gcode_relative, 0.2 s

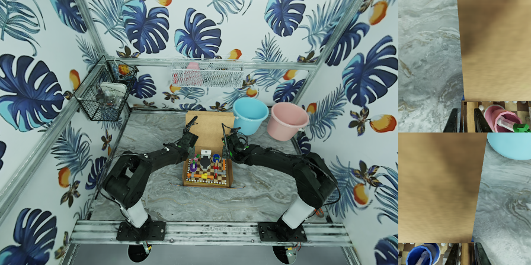R 377 -106 102, 66 -1 -75, -3 -100 -1, 20. L 377 136 94, 62 0 -78, -3 -100 -3, 19. Camera -135 84 854, 64 -2 -76, 0 -100 3

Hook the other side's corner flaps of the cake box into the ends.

T1 G91 G1 X-0.9 Y-0.7 Z15.6 A-0.1 B0.2 C0.0 S20.5
T2 G91 G1 X0.6 Y0.1 Z15.9 A-0.3 B0.1 C0.0 S20.1
